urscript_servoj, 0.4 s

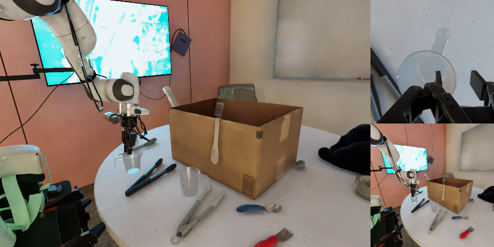R joints 29 27 4 -118 -3 133 35, 442 293 87, -20 -11 -97, -1 99 -11, 44. Camera 233 -560 460, 50 81 -29, 84 -54 -5
servoj([0.5087, 0.4697, 0.0771, -2.0580, -0.0469, 2.3139, 0.6022])
rq_move(127)

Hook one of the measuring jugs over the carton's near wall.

servoj([0.5150, 0.4801, 0.0692, -2.0846, -0.0621, 2.3729, 0.6138])
rq_move(128)
